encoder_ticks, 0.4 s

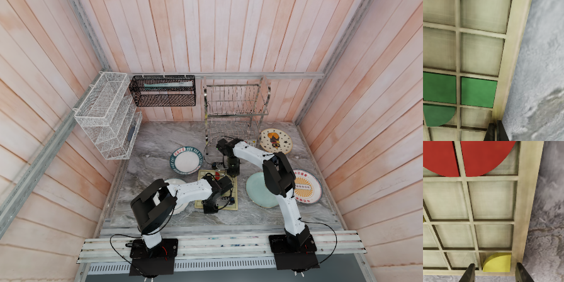R joints 35 130 104 -69 5 -48, 346 -78 20, -4 -12 -99, 99 -12 -2, 35. L joints -56 101 61 -50 -1 30, 164 60 18, 0 2 -100, -100 -6 0, 2. Camera -107 68 892, 62 -3 -78, -3 -100 1
2445,3526,3227,1267,2103,1502,35,1408,3196,2738,1481,2035,2389,2

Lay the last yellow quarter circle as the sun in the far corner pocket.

2445,3525,3236,1257,2103,1502,34,1408,3212,2722,1509,2036,2389,1
